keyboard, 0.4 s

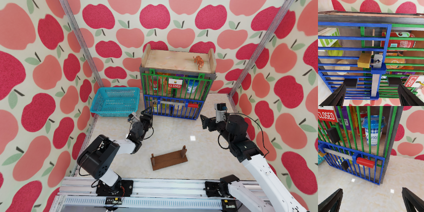R 276 584 402, -23 34 91, 97 0 25, 93. L -54 680 490, 32 0 95, -1 -100 0, 77. Camera 867, 0 78 62, 100 0 0

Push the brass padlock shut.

esc
